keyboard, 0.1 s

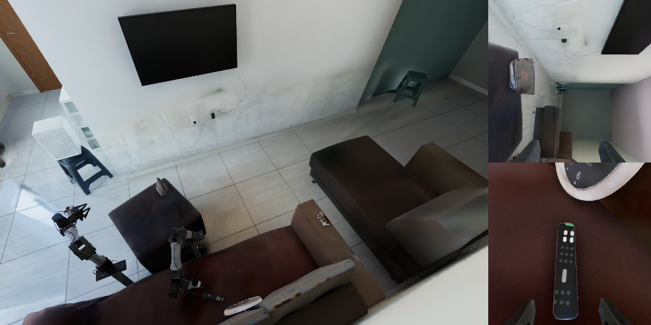R -295 1733 399, 87 44 -23, -17 -16 -97, 55. L -1180 1492 910, 46 5 89, 2 -100 5, 50. Camera 1834, 0 74 67, 100 0 0

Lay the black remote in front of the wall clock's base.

R> x1
